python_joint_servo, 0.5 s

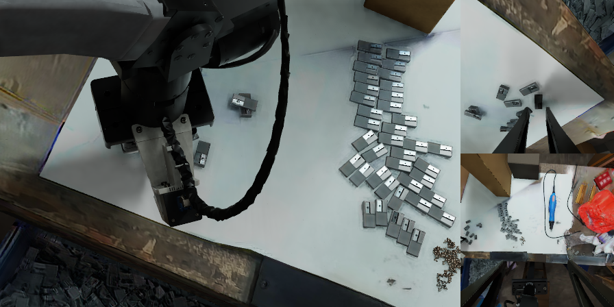R joints -12 77 98 -84 -5 -11, 274 -354 312, 46 -1 -89, -1 -100 1, 93. L joints -41 117 82 -55 0 105, 284 66 30, 1 0 -100, -56 83 0, 26. Camera 1 -1 699, 41 -2 -91, 29 -95 15
right.servo_j([-0.212, 1.346, 1.715, -1.468, -0.089, -0.184])
right.gripper.move(0.093)
left.servo_j([-0.717, 2.035, 1.430, -0.961, -0.005, 1.837])
left.gripper.move(0.026)

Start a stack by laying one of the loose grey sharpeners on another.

left.servo_j([-0.717, 2.061, 1.408, -0.927, -0.005, 1.823])
